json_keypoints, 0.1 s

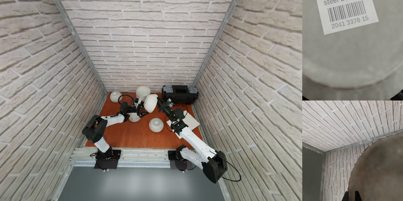R 306 -100 396, 76 60 25, -5 44 -90, 7. L 300 -25 275, 0 -99 12, -98 2 18, 93. Camera -112 -50 877, 64 0 -77, 1 -100 1
{"right": {"points": [214.5, -172.5, 366.2, 306.3, -106.3, 408.3, 304.9, -94.6, 384.5]}, "left": {"points": [299.0, 94.4, 260.5, 243.7, -23.8, 284.6, 355.3, -25.7, 264.6]}}

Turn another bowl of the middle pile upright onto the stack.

{"right": {"points": [214.8, -169.3, 346.8, 307.4, -98.2, 376.3, 304.9, -90.2, 358.2]}, "left": {"points": [296.6, 98.3, 291.7, 241.7, -19.6, 318.0, 354.8, -19.7, 309.4]}}
